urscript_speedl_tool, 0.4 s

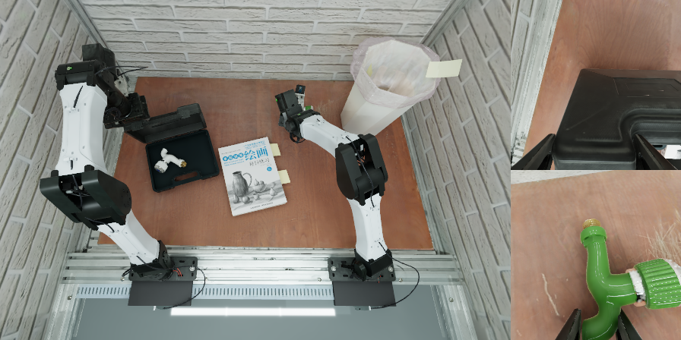R 164 803 557, 19 74 65, 97 -5 -24, 28. L -349 624 417, -8 97 23, 95 0 30, 73. Camera 844, 1 92 38, 100 -2 0

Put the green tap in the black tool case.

speedl(in_tool([0.004, -0.001, -0.002, 0.00, 0.00, -0.03]), a=5) # right
rq_move(255) # right
speedl(in_tool([0.000, 0.000, 0.000, 0.00, 0.00, 0.00]), a=5) # left
rq_move(54) # left
